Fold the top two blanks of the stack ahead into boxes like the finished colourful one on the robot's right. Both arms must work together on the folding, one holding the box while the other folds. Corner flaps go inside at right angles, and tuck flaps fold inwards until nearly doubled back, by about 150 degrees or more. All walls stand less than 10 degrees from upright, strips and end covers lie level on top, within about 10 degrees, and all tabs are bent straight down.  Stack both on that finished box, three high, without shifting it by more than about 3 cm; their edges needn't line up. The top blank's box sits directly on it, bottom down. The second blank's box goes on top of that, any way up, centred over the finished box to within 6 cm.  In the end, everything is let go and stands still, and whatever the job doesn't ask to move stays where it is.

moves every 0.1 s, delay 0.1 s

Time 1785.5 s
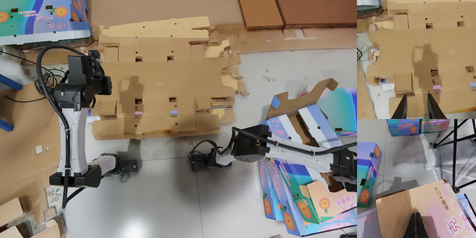C569 R667681262579561494493500400000 L435673352502578563600500498025

R501495506
R501494506
R501494506
R501494506
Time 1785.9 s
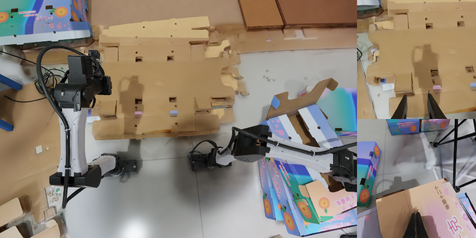C569 R667682262578562494493500400000 L435673352502578563600500498025

R501494505
R501495503
R501497501
hold
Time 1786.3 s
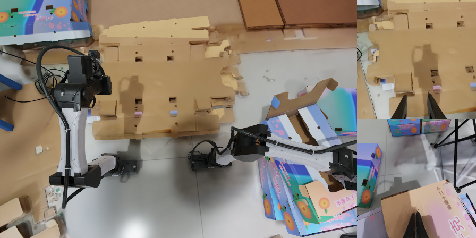C569 R667681263579561494493500400000 L435673352502577563600500498025

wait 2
R500501500
R500502500
R499505501
R499506501
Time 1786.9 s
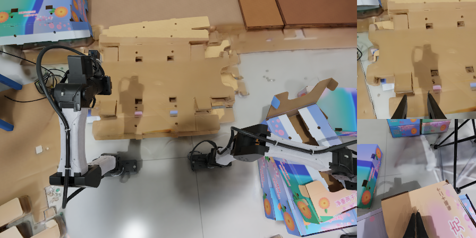C569 R668681263580560494493500400000 L435673352502577563600500498025

R499506501
R499505501
R499505501
R499505501
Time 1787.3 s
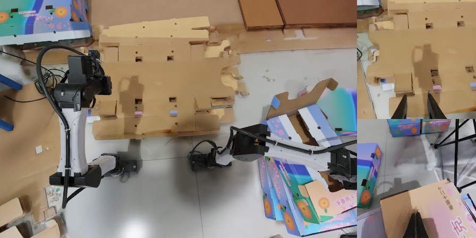C569 R667682264580560494493500400000 L435673352502577563600500498025

R500504501
R500503500
hold
hold
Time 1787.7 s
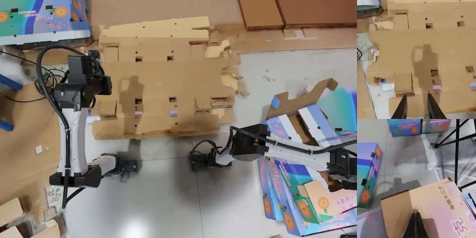C569 R667683264580560495493500400000 L435673352502577563600500498025

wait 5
R500502500
R500503500
R499504500
R499504501
R499502501
R500500501
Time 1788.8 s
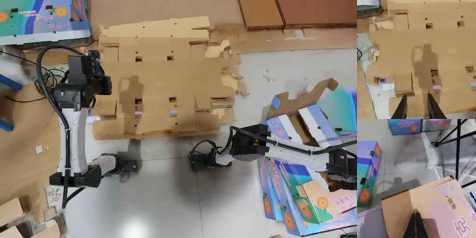C569 R667685264579561495493501400000 L435673352502577563600500498025

R500499501
hold
R500495500
R500492500
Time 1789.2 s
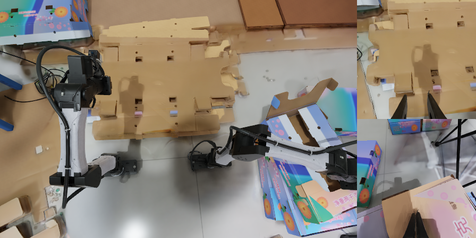C569 R667685264579561495493501400000 L435673352502577563600500498025

R500485500
R500478500
R502471499
R504471499
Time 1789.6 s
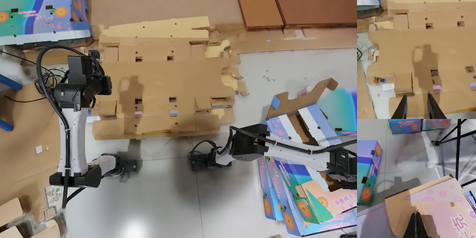C569 R666682264579561495493501400000 L435673352502577563600500498025

R505483498
R506493498
R506504498
R506505498
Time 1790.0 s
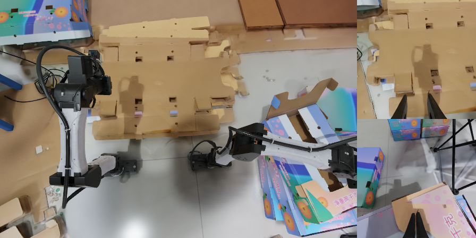C569 R666675264581559494493500400000 L435673352502577563600500498025

R506505498
R506505498
R505504498
R503502499
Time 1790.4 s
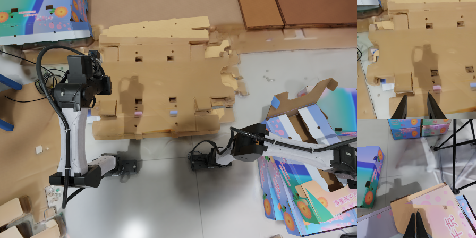C569 R667676264580560495493500400000 L435673352502577563600500498025

hold
R500498500
hold
hold
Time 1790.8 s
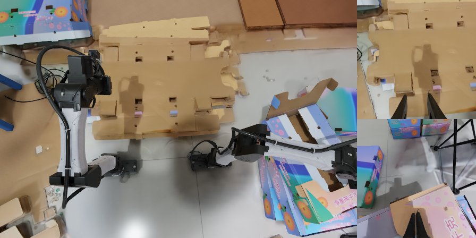C569 R667676264580560495493500400000 L435673352502577563600500498025

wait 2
R497490503500498498500
R494480507500496495500
R490461517499494490500
R484446527499493487500
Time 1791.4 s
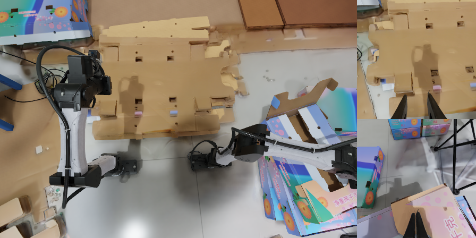C569 R667675264580560495493501400000 L435673352502577563600500498025

R479434539499490483500
R476429547500489482500
R479442547500490485500
R484457545501491489500
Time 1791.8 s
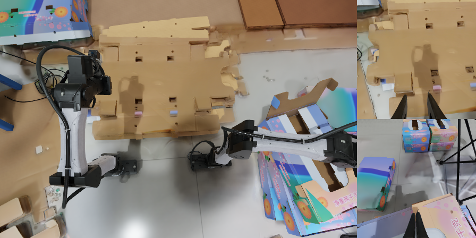C569 R663659276588548502503499400000 L435673352502577563600500498025

R487471541501492492500
R488477539501495494500
R487476539501496494500
R486474538500498493500
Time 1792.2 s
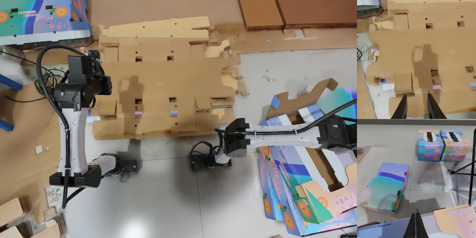C569 R661652291590542512513500401000 L435673352502577563600500498025

R483474536500499492500
R482474534501501492500
R482475532501501492500
R482477531502502493500
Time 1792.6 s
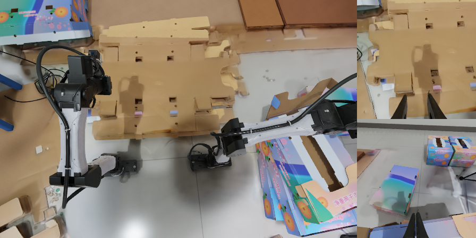C569 R658647306591539517519499402000 L435673352502577563600500498025

R482477531502503493500
R481476529502504493500
R480475528503506493500
R480477527503507493500
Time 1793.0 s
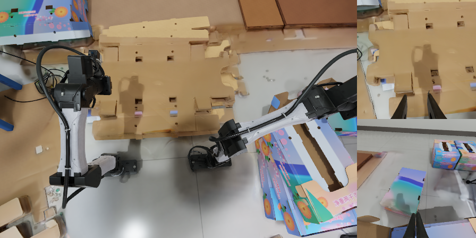C569 R654644321591535519521499402000 L435673352502577563600500498025

R481481526503508494500
R482487525502511496500
R484492525501514496500
R488498526500515498500
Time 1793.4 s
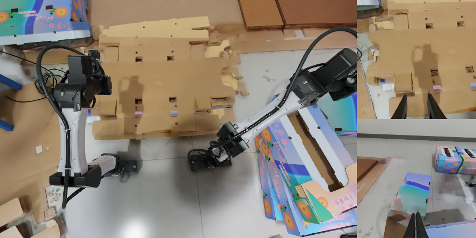C569 R646638335594530518519499402000 L435673352502577563600500498025

R489506525500517499500
R488507524500517498500
R486506523501517497500
R488512518501517499500
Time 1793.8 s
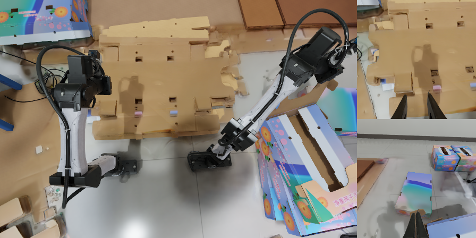C569 R641640349595530509510497401000 L435673352502577563600500498025

R490519516502516501500
R492523516502515501500
R493527515504515501500
R493530513505515501500
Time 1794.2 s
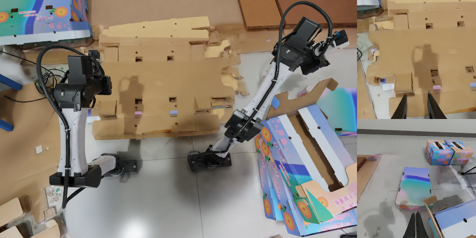C569 R637648357594534497499495400000 L435673352502577563600500498025

R495528510506514500500
R500527501506512499500
R504525492505510498500
R505525485502508499500
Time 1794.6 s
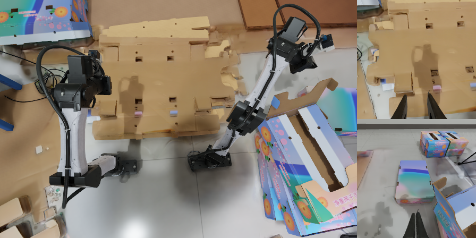C569 R635659362592537488489496401000 L435673352502577563600500498025

R502520483501506500500
R501509480502505498500
R501502479503505497500
R500500479502505498500
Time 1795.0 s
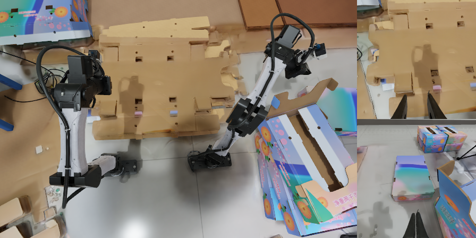C569 R636669361591539484485496401000 L435673352502577563600500498025

R501501480501505498500
R501502482501505498500
R501501482501504498500
R501500482501504497500
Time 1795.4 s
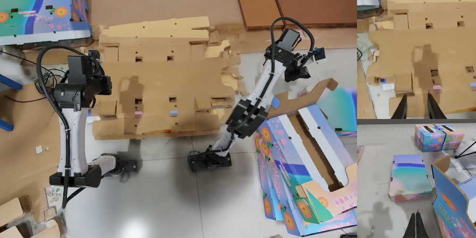C569 R637671359590539483483496402000 L435673352502577563600500498025

R500499481501504497500
R500497483501504498500
R500495485501503498500
R499494487501503498500
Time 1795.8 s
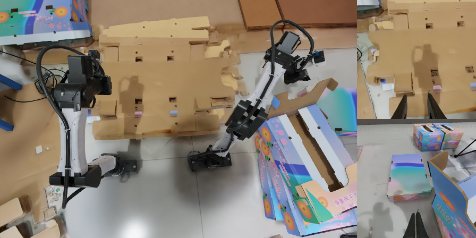C569 R637673357590539482482496402000 L435673352502577563600500498025

R499494487500503498500
R499494488501503498500
R499494488500503498500
R499495489500502498500
R499497492
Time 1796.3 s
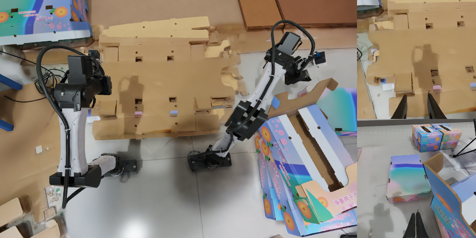C569 R637672356590538481480497402000 L435673352502577563600500498025

R500499497
hold
hold
R501502501
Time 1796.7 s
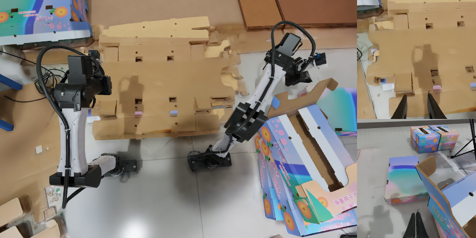C569 R637671354591537480479498402000 L435673352502577563600500498025

R500502501
hold
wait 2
R504496495
R508492490
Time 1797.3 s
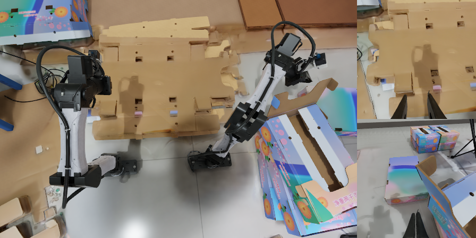C569 R637671354591537479479498402000 L435673352502577563600500498025

R508491486
R505490485
R502491487
R502493489501497503500
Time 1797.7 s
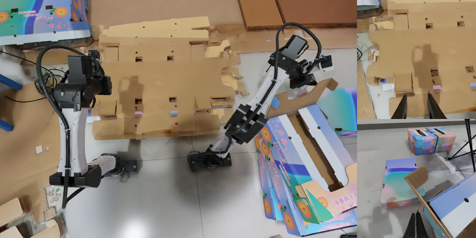C569 R640669349591536478477497403000 L435673352502577563600500498025

R503496490501496503500
R503497491501496504500
R502496490501496504500
R502496490501496503500
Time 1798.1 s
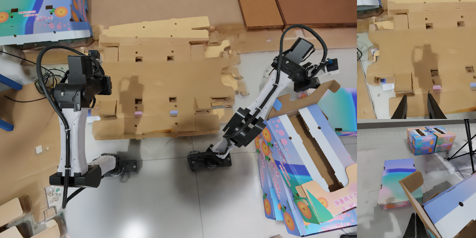C569 R642667345590538479478497403000 L435673352502577563600500498025

R502496490501495503500
R502497490501495504500
R502498490502495504500
R502499491502495503500
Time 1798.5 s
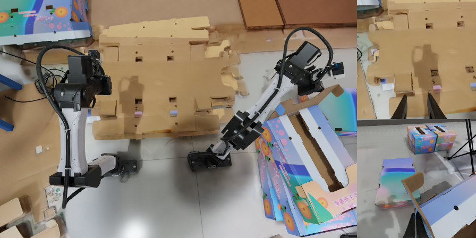C569 R643666340589540480480497402000 L435673352502577563600500498025

R502500491501495503500
R503500491501495503500
R503501491501495504500
R503501492501495504500
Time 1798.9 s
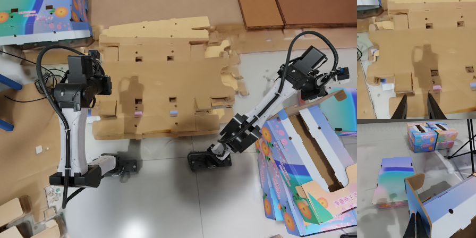C569 R645666335589543482481497402000 L435673352502577563600500498025

R502502492502495504500
R502503492502494504500
R502503492502494504500
R503504493502494504500
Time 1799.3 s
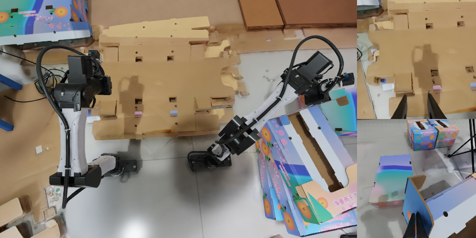C569 R646666330588546484483497401000 L435673352502577563600500498025

R503504494502494504500
R502505494501494504500
R502505494502493504500
R502506494502493503500
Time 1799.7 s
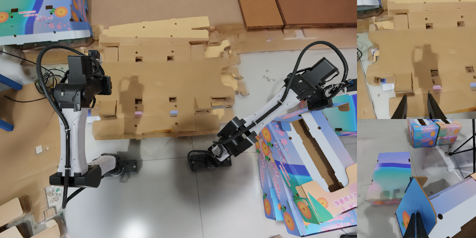C569 R647667326586549486486497401000 L435673352502577563600500498025

R502507494502493503500
R502507495501493504500
R502508496501494504500
R502509497502494504500
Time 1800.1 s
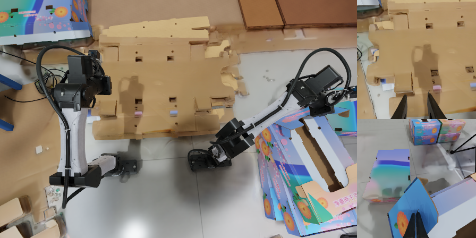C569 R649669322585551489489497401000 L435673352502577563600500498025

R501510497502493504500
R502509497502493504500
R501509498502493503500
R501510499502493503500
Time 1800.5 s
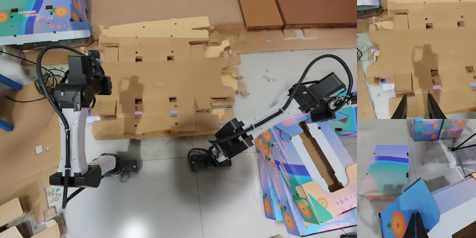C569 R650673318583555491492497400000 L435673352502577563600500498025

R501511499502494504500
R501511499502494504500
R500508502502494502500
R500508503502494502500
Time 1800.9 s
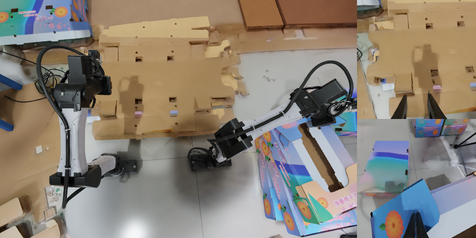C569 R650676316582557494494497400000 L435673352502577563600500498025

R499506503502495502500
R500506502502495502500
R500507502502495502500
R500507502502495502500
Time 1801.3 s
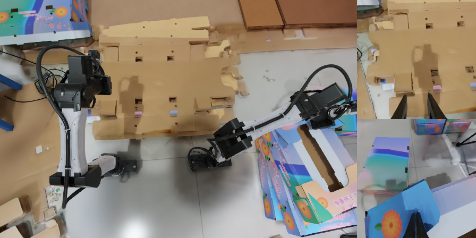C569 R651679315581559495497497400000 L435673352502577563600500498025

R500507503502495502500
R499505504503496502500
R499502505503496501500
R499500505503497500500
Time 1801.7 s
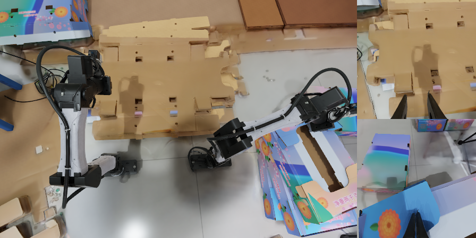C569 R651681314580560497498497400000 L435673352502577563600500498025

R499500505502497500500
R499500505502497500500
R499500505502497500500
R499499504
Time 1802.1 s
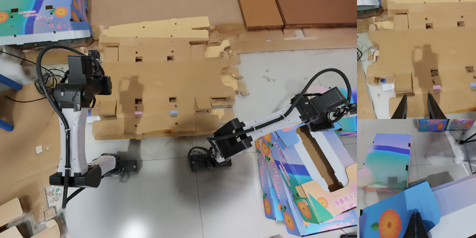C569 R651681314580561498499498400000 L435673352502577563600500498025

R499499503
hold
hold
hold
